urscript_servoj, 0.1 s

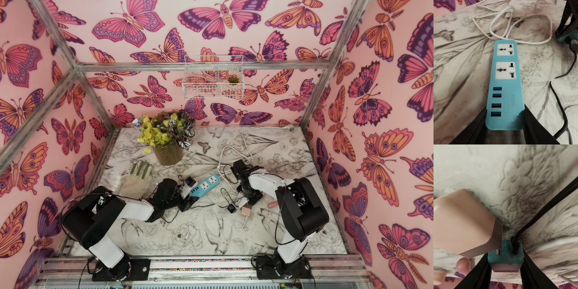R joints 26 98 56 -45 13 -102, 273 -211 16, 12 -17 -98, 79 61 -1, 40. L joints -35 98 29 30 13 11, 292 51 21, 49 -63 -61, -79 -62 1, 50. Camera -120 -58 888, 63 0 -77, -1 -100 -1
servoj([0.4493, 1.7158, 0.9695, -0.7922, 0.2238, -1.7871]) # right
rq_move(146) # right
servoj([-0.6143, 1.7136, 0.5005, 0.5211, 0.2314, 0.1857]) # left
rq_move(121) # left

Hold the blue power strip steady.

servoj([0.4601, 1.6788, 1.0513, -0.9158, 0.2238, -1.7785]) # right
rq_move(180) # right
servoj([-0.6143, 1.7139, 0.5001, 0.5223, 0.2314, 0.1857]) # left
rq_move(147) # left
